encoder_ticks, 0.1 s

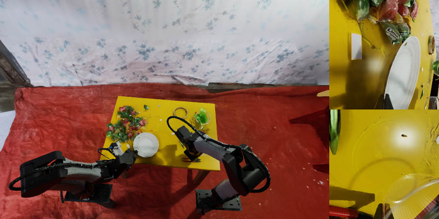R joints 37 88 45 -47 21 -4, 219 -217 26, 21 -28 -94, 62 -70 35, 4. L joints -61 75 10 23 -28 -97, 202 108 27, 73 -35 -59, 39 -49 78, 2. Camera -141 -45 967, 55 1 -83, 5 -100 2
2470,3051,2559,1516,2284,2004,4,1353,2897,2156,2315,1728,947,2

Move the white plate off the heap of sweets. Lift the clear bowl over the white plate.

2464,3054,2553,1531,2273,2007,0,1353,2897,2156,2317,1729,949,0
